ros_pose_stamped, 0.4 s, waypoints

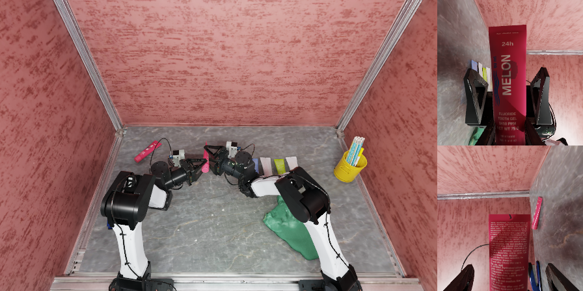R 467 108 137, 55 83 -3, -3 -2 -100, 74. L 416 117 142, 54 -84 -2, 3 -1 100, 27. Camera -113 64 898, 64 0 -77, 0 -100 1
right_pose: {position: {x: 0.4669, y: 0.1081, z: 0.1373}, orientation: {x: -0.685, y: 0.211, z: -0.197, w: 0.669}}
right_gripper: {position: 0.0736}
left_pose: {position: {x: 0.4163, y: 0.1174, z: 0.1421}, orientation: {x: 0.683, y: 0.207, z: 0.191, w: 0.674}}
left_gripper: {position: 0.0270}

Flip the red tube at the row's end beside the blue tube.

right_pose: {position: {x: 0.4671, y: 0.1078, z: 0.1383}, orientation: {x: -0.685, y: 0.209, z: -0.197, w: 0.670}}
right_gripper: {position: 0.0746}
left_pose: {position: {x: 0.4178, y: 0.1180, z: 0.1438}, orientation: {x: 0.683, y: 0.207, z: 0.192, w: 0.674}}
left_gripper: {position: 0.0000}
